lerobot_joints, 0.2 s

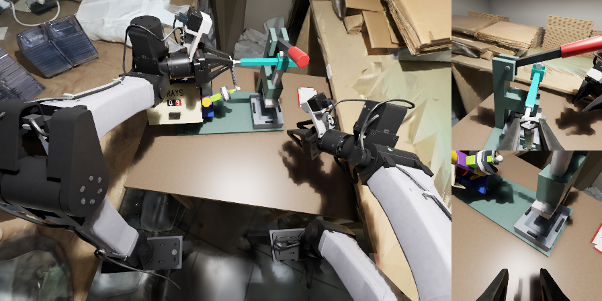R joints -18 60 36 -25 -40 -38, 290 -206 142, 68 46 -57, 57 -82 0, 36. L joints -12 108 74 25 67 0, 434 -20 251, 18 -98 -8, -97 -19 14, 20. Camera 32 10 599, 41 -4 -91, -6 -100 1
{"right_j1.pos": -18.0, "right_j2.pos": 59.6, "right_j3.pos": 35.7, "right_j4.pos": -24.8, "right_j5.pos": -39.8, "right_j6.pos": -37.6, "right_grip.pos": 39, "left_j1.pos": -12.3, "left_j2.pos": 107.7, "left_j3.pos": 74.0, "left_j4.pos": 25.2, "left_j5.pos": 66.7, "left_j6.pos": 0.3, "left_grip.pos": 22}

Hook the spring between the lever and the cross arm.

{"right_j1.pos": -18.0, "right_j2.pos": 59.6, "right_j3.pos": 35.7, "right_j4.pos": -24.8, "right_j5.pos": -39.8, "right_j6.pos": -37.6, "right_grip.pos": 40, "left_j1.pos": -11.9, "left_j2.pos": 108.2, "left_j3.pos": 74.1, "left_j4.pos": 23.6, "left_j5.pos": 66.7, "left_j6.pos": -1.2, "left_grip.pos": 0}
